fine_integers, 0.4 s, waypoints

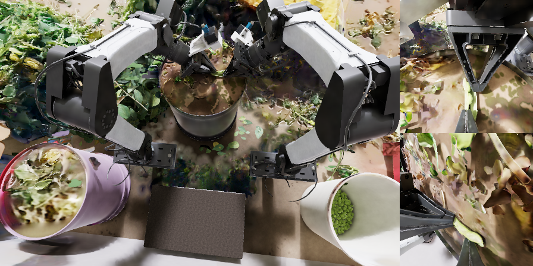R 242 -22 335, -18 68 -71, 3 -72 -69, 1. L 254 24 332, -8 -80 -59, -98 -6 21, 3. Camera -83 -1 923, 23 7 -97, 9 -99 -5
24233,-2205,33548,-23693,-1229,2012,122,25369,2359,33164,17427,-14750,6588,278

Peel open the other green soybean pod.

23232,-2673,32934,-24058,-1034,2475,178,25346,2358,33170,17424,-14740,6577,108
